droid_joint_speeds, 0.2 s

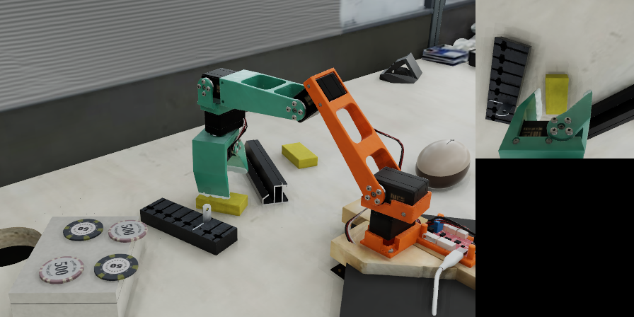R joints 27 35 -41 89 -60, 194 -99 33, 0 -2 -100, -10 -99 2, 47. Camera 20 499 352, 22 -88 -42, -97 -24 -1

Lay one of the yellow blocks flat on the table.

[-0.01, 0.12, 0.01, -0.07, -0.18, 0.46]
